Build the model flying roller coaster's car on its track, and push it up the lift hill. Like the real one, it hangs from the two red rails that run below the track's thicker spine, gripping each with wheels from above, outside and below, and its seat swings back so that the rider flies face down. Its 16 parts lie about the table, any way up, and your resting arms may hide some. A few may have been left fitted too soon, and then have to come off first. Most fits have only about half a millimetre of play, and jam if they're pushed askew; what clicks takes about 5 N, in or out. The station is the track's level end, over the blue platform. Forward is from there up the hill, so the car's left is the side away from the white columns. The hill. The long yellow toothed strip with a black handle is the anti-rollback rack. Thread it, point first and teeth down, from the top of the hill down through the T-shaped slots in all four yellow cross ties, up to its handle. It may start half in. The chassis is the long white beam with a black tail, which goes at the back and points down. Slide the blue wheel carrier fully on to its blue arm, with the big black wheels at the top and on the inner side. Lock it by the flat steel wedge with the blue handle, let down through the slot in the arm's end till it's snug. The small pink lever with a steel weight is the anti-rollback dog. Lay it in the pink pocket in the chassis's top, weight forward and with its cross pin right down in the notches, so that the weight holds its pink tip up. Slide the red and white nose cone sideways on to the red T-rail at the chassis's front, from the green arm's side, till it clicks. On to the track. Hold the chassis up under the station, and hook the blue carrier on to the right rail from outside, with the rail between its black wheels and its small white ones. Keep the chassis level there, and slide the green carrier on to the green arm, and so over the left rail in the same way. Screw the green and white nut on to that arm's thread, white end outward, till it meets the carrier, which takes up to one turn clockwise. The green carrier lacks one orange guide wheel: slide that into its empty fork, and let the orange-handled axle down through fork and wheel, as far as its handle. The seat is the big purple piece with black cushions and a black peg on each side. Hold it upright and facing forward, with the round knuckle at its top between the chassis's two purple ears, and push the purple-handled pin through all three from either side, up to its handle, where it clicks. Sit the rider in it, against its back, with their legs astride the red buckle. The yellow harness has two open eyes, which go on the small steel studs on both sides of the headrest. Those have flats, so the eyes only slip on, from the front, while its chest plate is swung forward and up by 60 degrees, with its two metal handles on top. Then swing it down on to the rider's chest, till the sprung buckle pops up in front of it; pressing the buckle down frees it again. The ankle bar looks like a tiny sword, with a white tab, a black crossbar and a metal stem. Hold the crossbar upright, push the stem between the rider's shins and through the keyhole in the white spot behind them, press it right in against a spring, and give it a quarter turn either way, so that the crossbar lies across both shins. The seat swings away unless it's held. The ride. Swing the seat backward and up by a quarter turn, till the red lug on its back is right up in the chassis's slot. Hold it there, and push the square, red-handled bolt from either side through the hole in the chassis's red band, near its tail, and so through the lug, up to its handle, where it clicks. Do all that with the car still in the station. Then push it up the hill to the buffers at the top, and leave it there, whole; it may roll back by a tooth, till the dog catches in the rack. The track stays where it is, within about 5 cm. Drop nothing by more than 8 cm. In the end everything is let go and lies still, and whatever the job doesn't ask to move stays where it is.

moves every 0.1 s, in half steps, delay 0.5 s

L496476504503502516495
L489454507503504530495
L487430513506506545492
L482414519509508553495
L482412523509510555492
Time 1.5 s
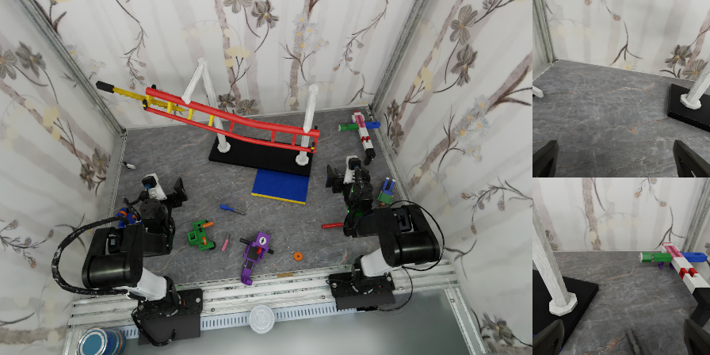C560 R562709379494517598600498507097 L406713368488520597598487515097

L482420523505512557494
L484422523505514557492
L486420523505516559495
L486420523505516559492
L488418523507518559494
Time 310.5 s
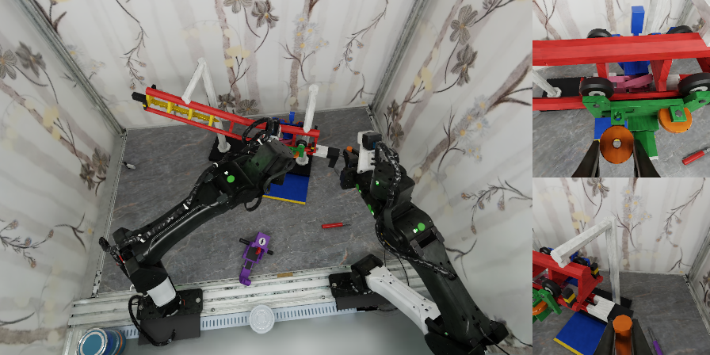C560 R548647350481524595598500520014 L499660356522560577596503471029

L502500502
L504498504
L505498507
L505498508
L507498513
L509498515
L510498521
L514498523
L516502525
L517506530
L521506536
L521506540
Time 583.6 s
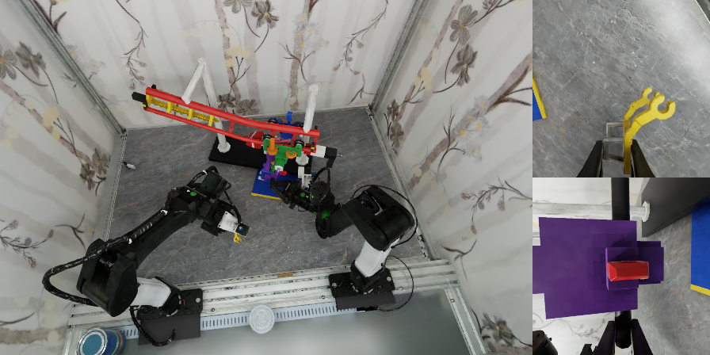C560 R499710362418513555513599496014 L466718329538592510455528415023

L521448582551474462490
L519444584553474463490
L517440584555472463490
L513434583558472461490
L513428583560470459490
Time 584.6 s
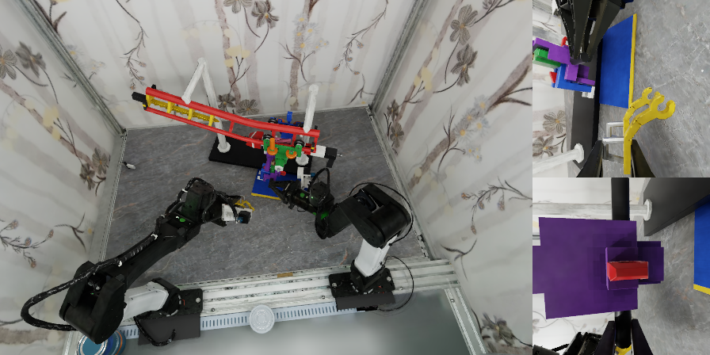C560 R499710362418512555511599496014 L472708348559555558493576435023

L503408562562472453490
L501404556562472453490
L498404548558474455490
L493408536550476460490
L496408528541482467490
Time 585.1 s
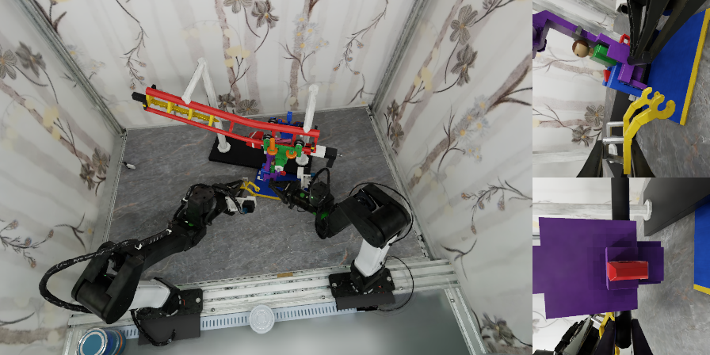C560 R499710362417511555511599496014 L475703360558528576514589457023

R496500496 L498404528535482471490
R495498493498494502490 L500402528533484473490
R495498492496494502490 L500400528533484473490
R493498491496494504490 L502400526533486473490
R491496489493492505490 L504396528533486473490
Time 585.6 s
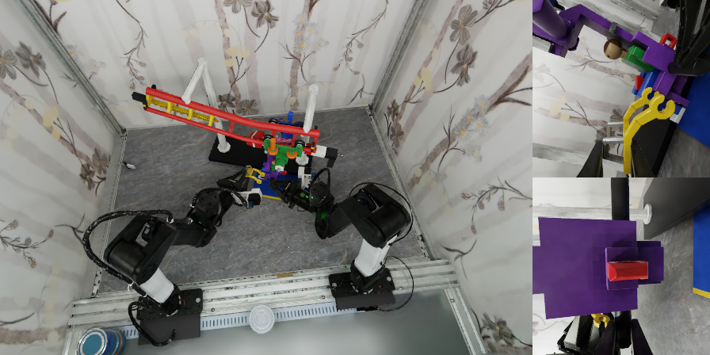C560 R499710363419512558512599497014 L478701368554506584527593475023

R489496487493492505490 L507394531533488473490
R487494487493490505490 L509392533533488473490
R487494487493490505490 L508392529533488473490
R485494485491490507490 L508392525533490473490
R485494485491490507490 L508392521535490473490
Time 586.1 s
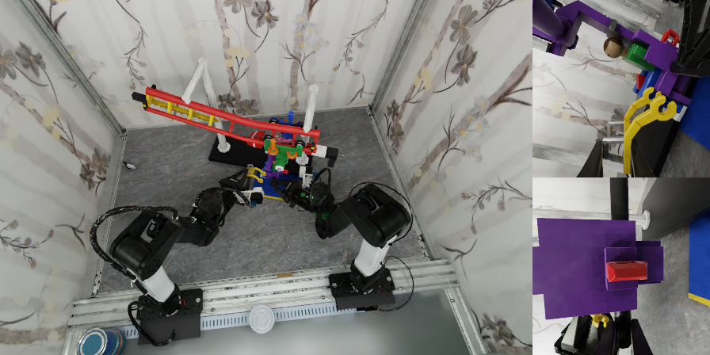C560 R500711363420512559514599499014 L479702369553506585528593476023

R485494485491490507490 L506392521535492473490
R485494485491490507490 L506392519535492471490
R485494485491490507490 L506392519535492471490
R485494485491490507490 L506392519535492471490
R485494485491490507490 L506392519535492471490
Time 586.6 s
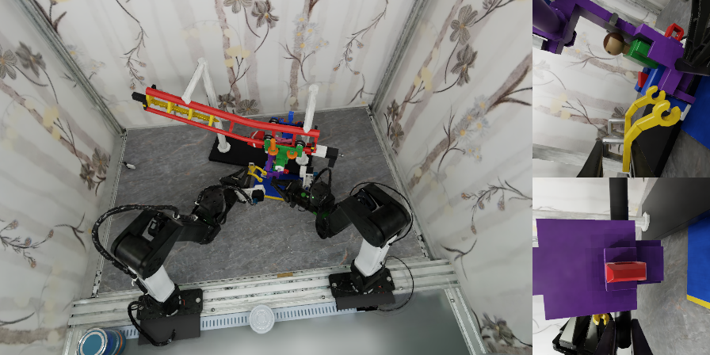C560 R501711364421512560515599499014 L480702371551507586528593476023

R485494485491490507490 L506392519535492471490
R485494485491490507490 L506392519535492471490
R485494485491490507490 L506392519535492471490
R485494485491490507490 L506392519535492471490
R485494485491490507490 L499410510528494476490
R485494485491490507490 L490426499522494482490
R485494485491490507490 L485440493517496485490
R485494485491490507490 L479452486515496487490
R487494487493492505490 L475460484513496489490
R491496491496494502490 L479466486513496489490
R494498495 L479476488509496493490
L479484490507496495490
L477492488504496496490
R502500504 L475498490
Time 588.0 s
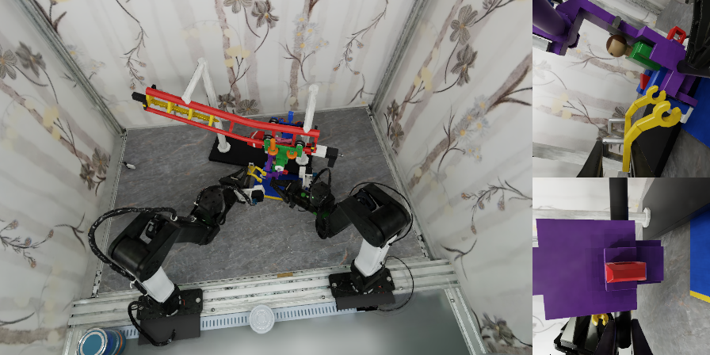C560 R500710362419511557511599496014 L479700369552507585528593476023

R502500504504502496490 L475504490502496498490
R502500504 L475504490502496500490
R502500504504502496490 L477498492
R503500506504502496490 L480490494504494496490
R503500506504502496490 L482488496506494497490
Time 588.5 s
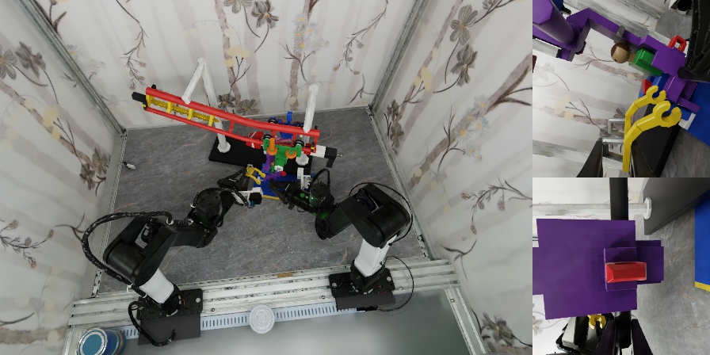C560 R499710361417511555510599494014 L478700367553507585527593475023

R504500504 L484488499506494497490
R504500504 L484488499506494497490
R504500504 L484488499506494497490
R503500506 L484488499506494497490
R503500506504502496490 L484486499507494495490
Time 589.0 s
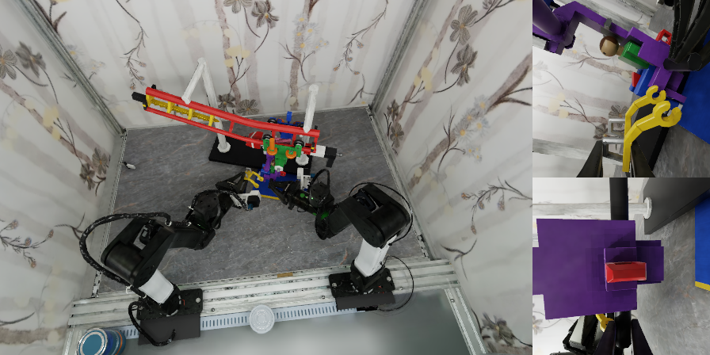C560 R498710361417511555510599494014 L477702366553510584526593473023

R504500504 L484484499507494495490
R504500504 L484484499507494495490
R504500504 L484484499508494495490
R504500504 L484486499508494495490
R504500504 L484486501507494495490
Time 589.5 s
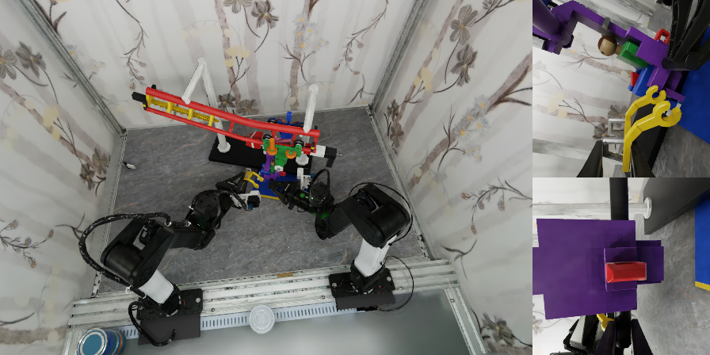C560 R498710361417511555510599494014 L477703366553511584525593472023

R504500504 L484486501507494495490
R502500504 L484486501507494495490
R502500504 L484486501508494495490
R502500504 L484486501508494495490
R502500504 L486484501508494495490
R504500504 L488482501508494495490
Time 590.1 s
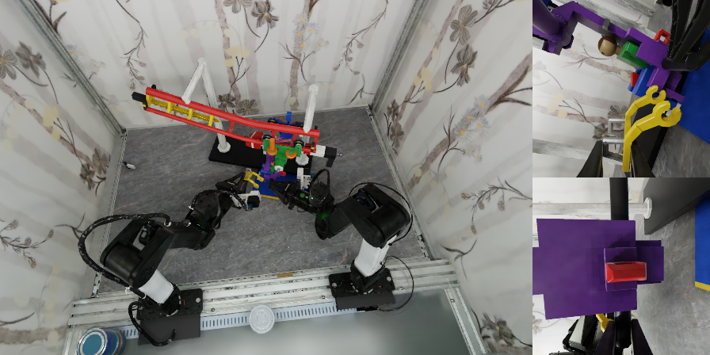C560 R498710361417511555510599495014 L477703366553511584525593472023

R502500504 L488480501508494495490
R502500504 L488480501508494495490
R502500504 L488482501508494495490
R502500504 L488482501508494495490
R502500504 L488482501508494495490
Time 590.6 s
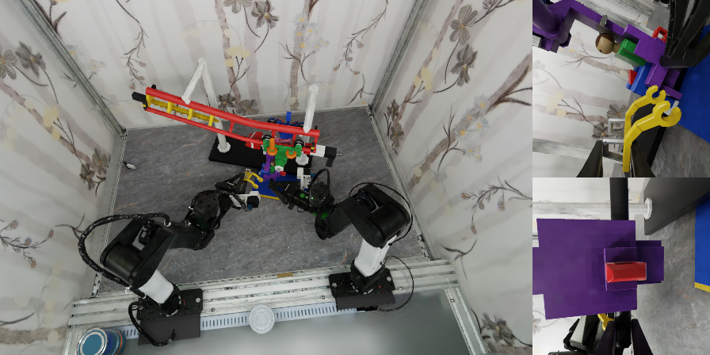C560 R499710361417511555511599496014 L476703366553511584525593472023

R502500504 L488480501508494495490
L488480501508494495490
L490482501508494495490
L490480501508496495490
L490482501508496495490
L490482501508496495490
L490482501508494495490
L492482503507494495490
L492484503506494497490
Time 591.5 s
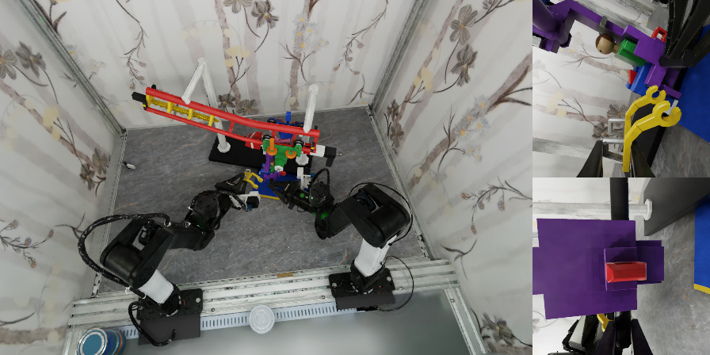C560 R498710361417511555511599496014 L476703365553511584525593472023

L492484501506496497490
L471482485506496497490
L450480472506496497490
L447488463496498504490
L463498463487502511490
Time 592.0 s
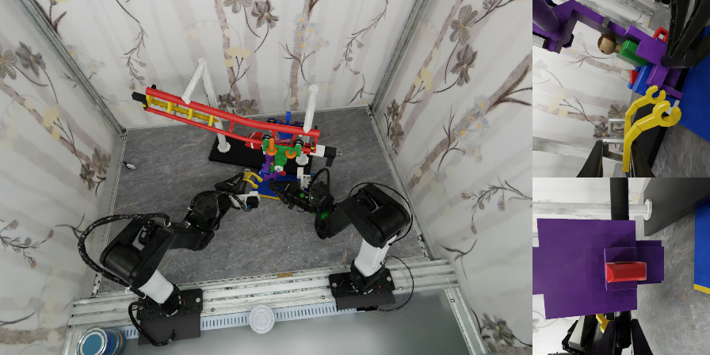C560 R498710361417511555511599497014 L476703365553510584526593473023

L483516462474508520490
L489544461462510527490
L491568461451510534490
L491570465447510535490
L493562465449510536490
L491556463449510536490
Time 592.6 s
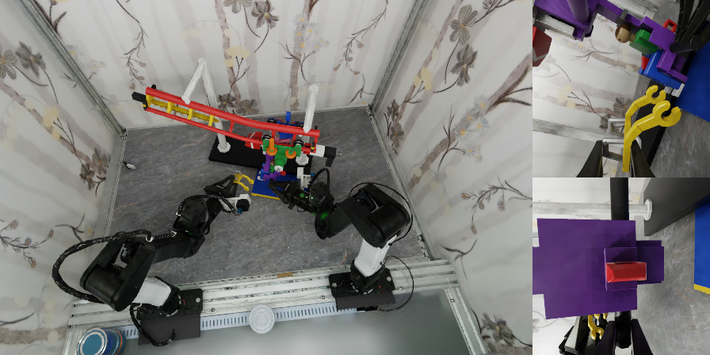C560 R498710361417511555511599497014 L468697359552511585525593472023

L490556457451510536490
L488554455451510536490
L488552451451512536490
L488548451451512534490
L490548451451512534490
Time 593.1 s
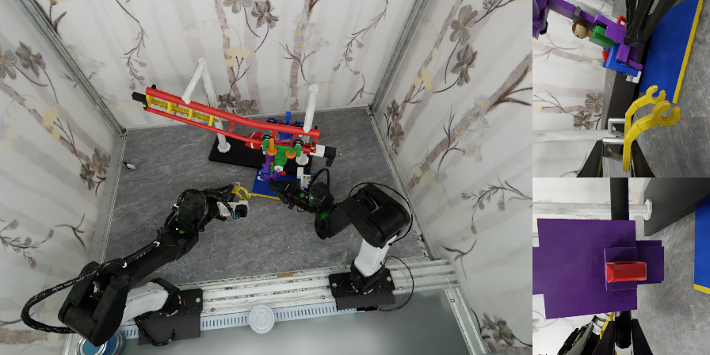C560 R498710361417511555511599497014 L467705353552543574506585447023

L491554447449514534490
L491554443449514536490
L491548443449514534490
L491544443451514534490
L489542443451514534490
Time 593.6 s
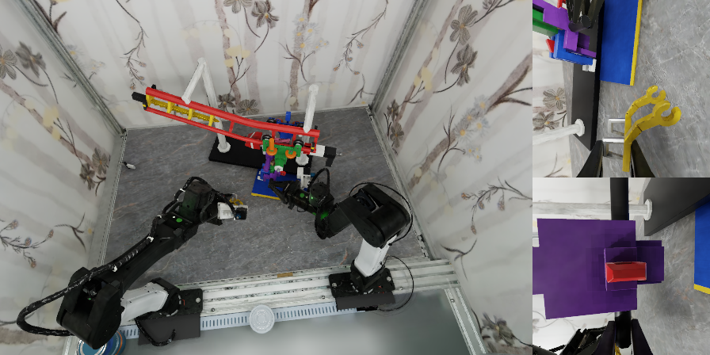C560 R498710361417511555511599497014 L464711346544570556488567426023

L487542441451514534490
L485542440451514534490
L483540442451514534490
L483538442453514534490
L486526453464510527490
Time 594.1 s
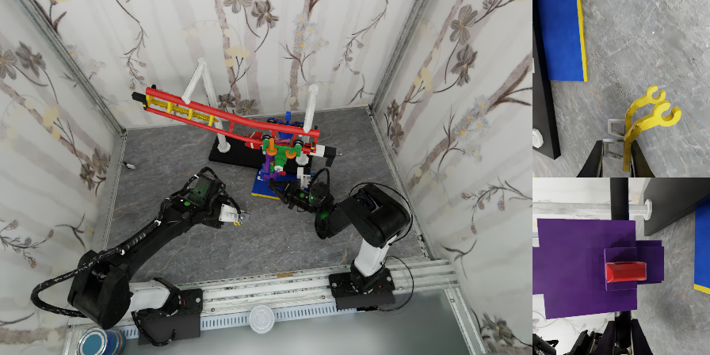C560 R498710361417511555511599497014 L463718339531590531473539412023

L487526465476508518490
L488526475487506511490
L491530483491504509490
L491530483491504509490
L491534483491504509490
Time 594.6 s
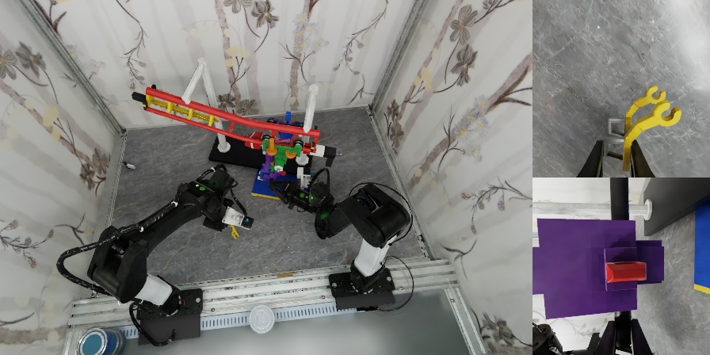C560 R498710361417511555511599497014 L461724331516599504463510408023

L493534485493504507490
L495536488493504507490
L495538488493504507490
L495534490493504507490
L495528488493504507490
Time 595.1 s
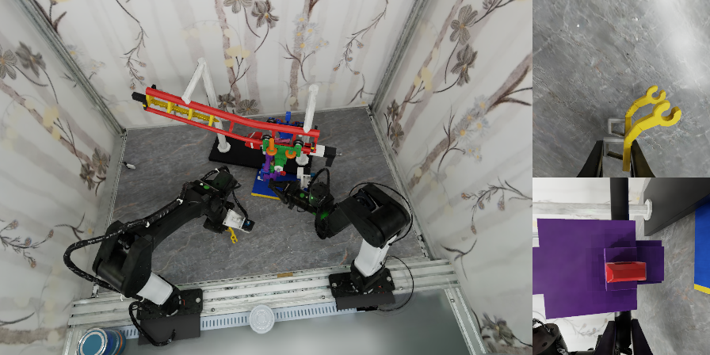C560 R498710361417511555511599496014 L461726330514599501462507408023

L495522490495504508490
L495520488495504508490
L493520487493504507490
L493520485493504507490
L491520485493504507490
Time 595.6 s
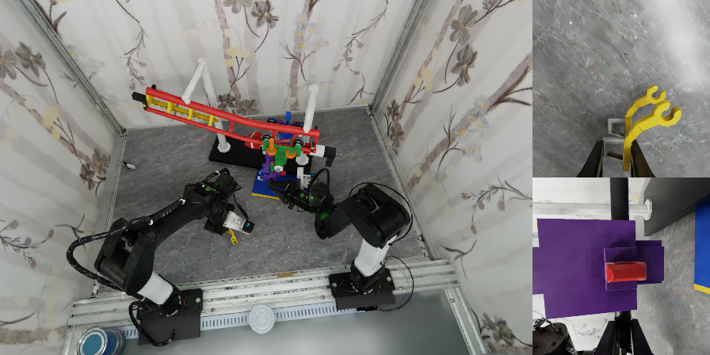C560 R498710361417511555511599496014 L461729330514599501462506408023

L491520485493504507490
L491520485493504507490
L493520485493504507490
L493518485493504507490
L493516487493502507490
L495514490495502506490
L493512489495502506490
L493514489495502506490
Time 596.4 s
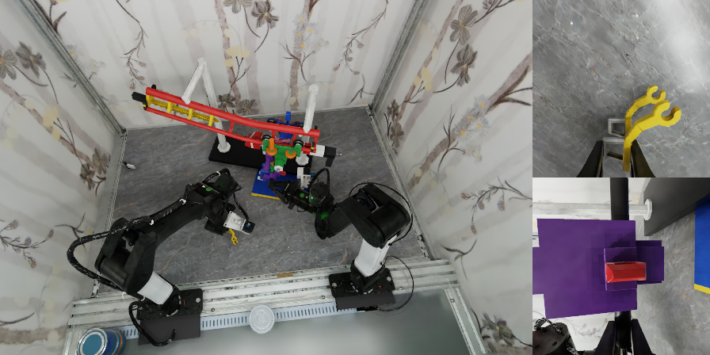C560 R498710361417511555511599496014 L461729330514599501462507408023

L495512490495502506490
L495512492495502506490
L495512492495502506490
L495510492495502506490
L495512492495502506490
L495512492495502506490
L495512492495502506490
L495512492495502506490
L495512492495502506490
L495510492495502506490
L497506492
L497502494
L498500496
hold
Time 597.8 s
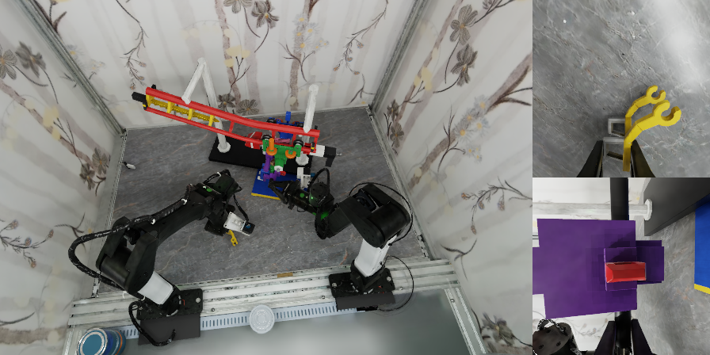C560 R498710361417511555511599496014 L460731329513599500461505408023

hold
L498506498
L498510498500500500490
L498514498
L498516498
L500516502502498498490
L502516504
L502516504
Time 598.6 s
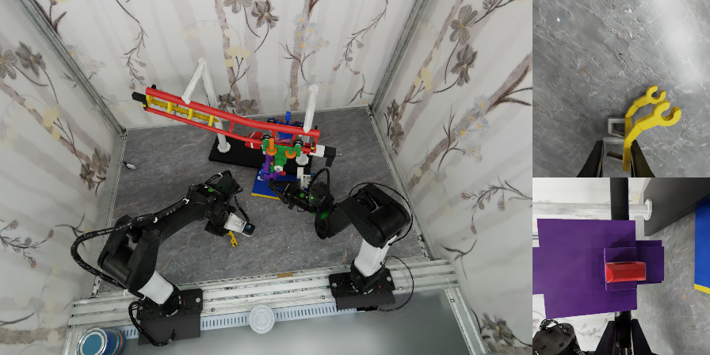C560 R498710361417511555511599496014 L460732329512599499461504408023

L500500500500500500490
hold
L500498500
L500496500
L500494500
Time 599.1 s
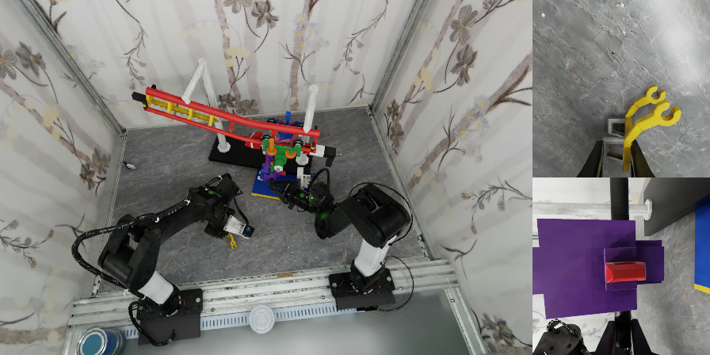C560 R498710361417511555511599496014 L460734328511599498461503408023

L500492500
L502490502
L502490502
L502490502502500500514
L502490502502500500514
L502490502502500498511
L502490502
L502490502
L502490502
L502490502499500494500
L502492502495502490500
